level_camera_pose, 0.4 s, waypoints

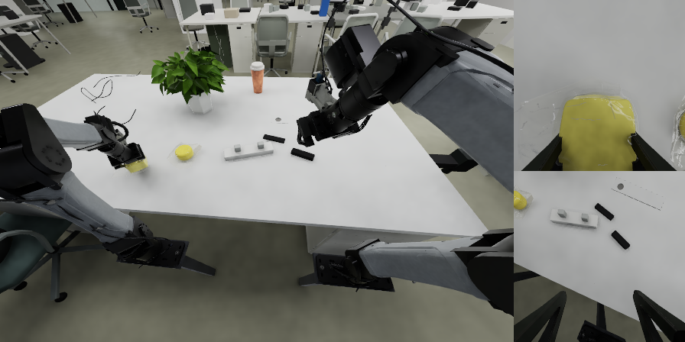R 150 294 336, -15 88 45, 94 0 33, 91. L -554 513 456, -26 88 39, 85 1 53, 66. Camera 577, -3 80 60, 100 3 0
R537573334485588545594500533091 L362628364474588539585501553066

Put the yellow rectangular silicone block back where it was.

R537574334485588545594500533092 L357637368474587541585501553039
